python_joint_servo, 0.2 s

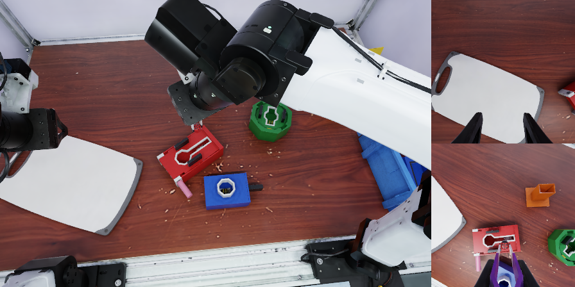R joints 53 101 105 -64 14 23, 286 22 243, 47 25 -85, 45 -89 -1, 24. L joints 1 65 64 -61 2 1, 273 307 197, 47 -1 -88, 0 -100 1, 47. Camera 10 11 617, 44 -5 -90, -9 -100 0
right.servo_j([0.928, 1.759, 1.826, -1.122, 0.250, 0.405])
right.gripper.move(0.024)
left.servo_j([0.022, 1.134, 1.121, -1.064, 0.027, 0.012])
left.gripper.move(0.047)

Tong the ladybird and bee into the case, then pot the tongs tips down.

right.servo_j([0.779, 1.694, 1.829, -1.223, 0.261, 0.430])
right.gripper.move(0.019)
left.gripper.move(0.048)
